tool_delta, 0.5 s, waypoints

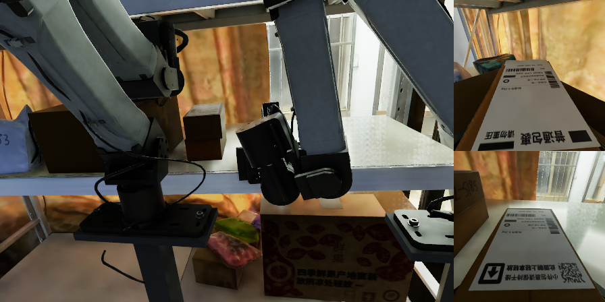R 76 210 520, 8 12 99, 100 -3 -7, 92. L -234 53 628, -67 8 74, 74 0 67, 91. Camera 236, -3 35 94, 100 9 0

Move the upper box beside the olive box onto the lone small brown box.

R489509498499498494501 L499501500499500500501
